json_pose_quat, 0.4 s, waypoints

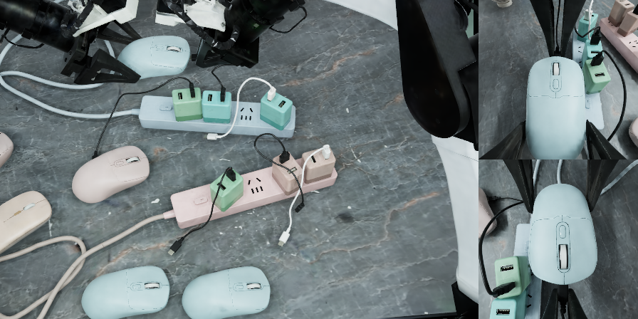R 419 -9 90, 11 57 -82, 99 -13 4, 8. L 432 95 83, -9 -82 -57, -99 12 -2, 64. Camera -119 -12 724, 50 -4 -87, -9 -100 0
{"right": {"position": [0.419, -0.009, 0.090], "rotation": [0.184, -0.714, -0.631, -0.239], "gripper": 0.008}, "left": {"position": [0.432, 0.095, 0.083], "rotation": [0.342, 0.583, -0.667, 0.313], "gripper": 0.064}}

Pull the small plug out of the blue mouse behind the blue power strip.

{"right": {"position": [0.421, -0.023, 0.086], "rotation": [0.179, -0.673, -0.689, -0.202], "gripper": 0.000}, "left": {"position": [0.433, 0.105, 0.077], "rotation": [0.336, 0.590, -0.667, 0.308], "gripper": 0.023}}
